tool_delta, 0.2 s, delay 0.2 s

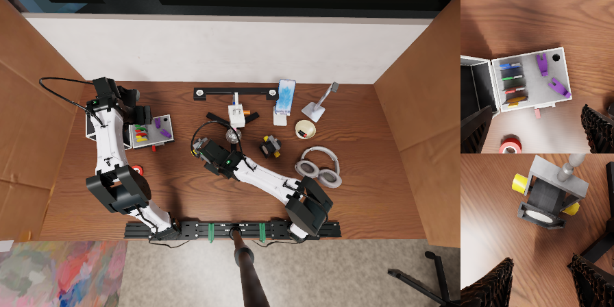R -50 799 262, -28 87 40, 53 -21 82, 54. L -347 707 399, 0 91 41, 100 -2 4, 87. Camera 902, 2 94 33, 100 -2 0

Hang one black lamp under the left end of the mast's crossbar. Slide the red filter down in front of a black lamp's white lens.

R543464535457470415499 L479442538510481480501
